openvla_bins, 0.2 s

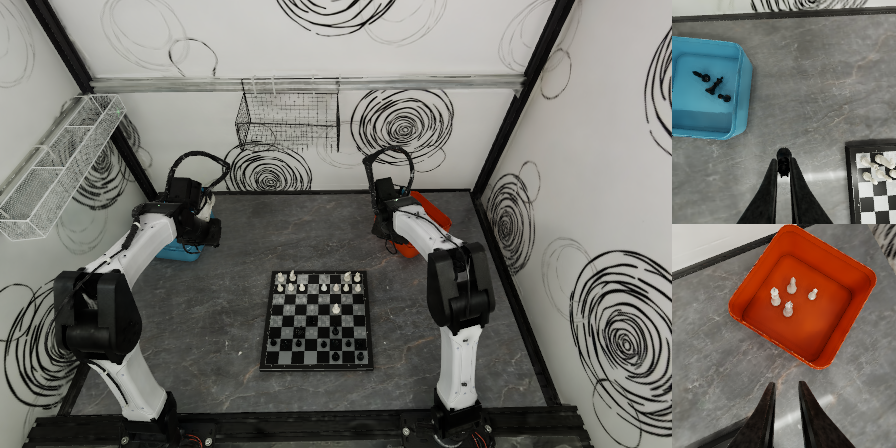R 168 26 1000, 21 20 96, 92 29 -26, 23. L -339 34 945, 3 20 98, 100 2 -3, 13. Camera 896, 0 -64 -77

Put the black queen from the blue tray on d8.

144 116 139 128 132 133 64 144 141 119 128 130 133 25
